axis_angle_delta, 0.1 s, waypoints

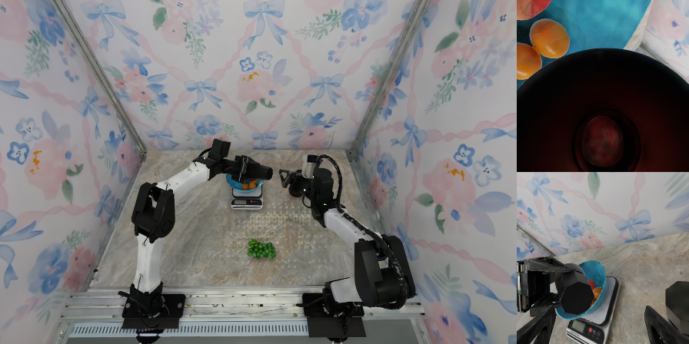R 418 -174 209, 83 48 -28, 30 -81 -51, 84. L 465 -40 162, 20 -85 -48, 72 -20 66, 66. Camera -122 -48 885, 63 -1 -78, -1 -100 0

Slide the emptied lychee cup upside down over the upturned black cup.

right position: -1.0 5.8 1.6; rotation: 0.82 -0.33 0.46 19.4; gripper: 8.4
left position: -0.2 0.2 5.4; rotation: -0.95 0.02 -0.31 3.3; gripper: 2.5
